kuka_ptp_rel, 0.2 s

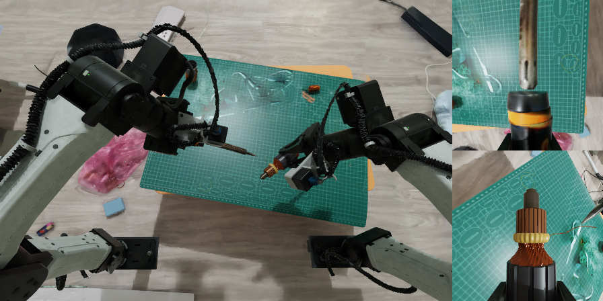R joints 21 73 59 -56 -37 -109, 212 -120 190, 3 66 -75, 68 54 50, 37. L joints -34 88 92 -78 9 68, 244 109 242, 12 -28 -95, -96 21 -18, 24. Camera 49 29 729, 32 -1 -95, -1 -100 1

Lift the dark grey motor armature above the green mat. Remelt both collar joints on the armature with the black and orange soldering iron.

R: PTP_REL {A1 0.04, A2 0.07, A3 0.12, A4 -0.06, A5 0.12, A6 -0.01}
R: GRIP(0.0)
L: GRIP(0.0)
